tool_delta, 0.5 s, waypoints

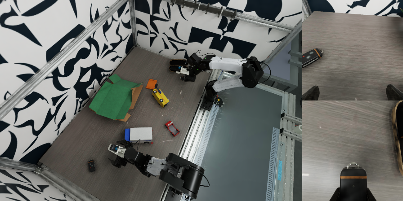R 258 883 698, -29 93 23, 26 -16 95, 31. L -200 866 178, -84 42 35, 37 -3 93, 93. Camera 944, 0 87 50, 100 0 0

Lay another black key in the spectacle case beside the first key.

R523565494498508483486
